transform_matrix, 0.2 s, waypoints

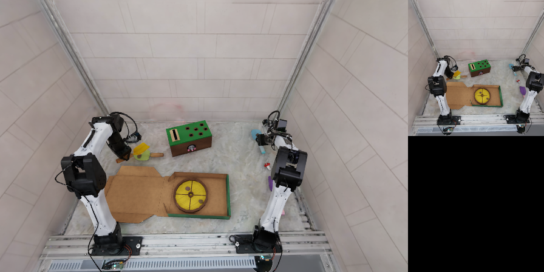R 541 -432 68, 62 14 -77, -16 99 5, 59. L 376 334 132, -4 -2 -100, 66 75 -4, 23. Camera -122 -58 893, 64 -2 -77, -2 -100 1
right matrix: -0.766 -0.160 0.623 0.541 -0.092 0.986 0.140 -0.432 -0.636 0.050 -0.770 0.068; gripper: 0.059
left matrix: -0.749 0.661 -0.045 0.376 0.662 0.749 -0.016 0.334 0.023 -0.041 -0.999 0.132; gripper: 0.023

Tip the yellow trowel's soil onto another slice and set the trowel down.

right matrix: -0.766 -0.160 0.622 0.541 -0.092 0.986 0.141 -0.432 -0.636 0.050 -0.770 0.068; gripper: 0.060
left matrix: -0.897 0.415 0.155 0.440 0.410 0.910 -0.063 0.359 -0.167 0.008 -0.986 0.108; gripper: 0.000
